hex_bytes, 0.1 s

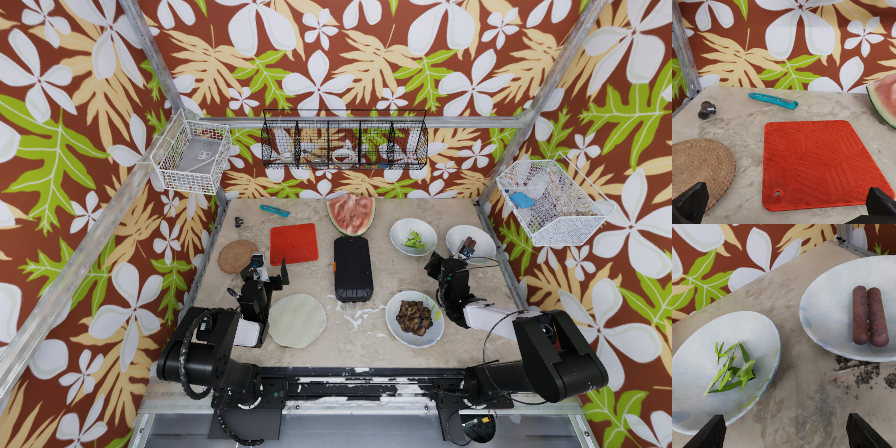R 356 787 485, 24 39 89, 87 31 -37, 72. L -222 766 466, -3 15 99, 100 -1 3, 91. Camera 904, 0 78 63, 100 1 0

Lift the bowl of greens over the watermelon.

7DF7D18047D079D8BD4B3800800800800800800000
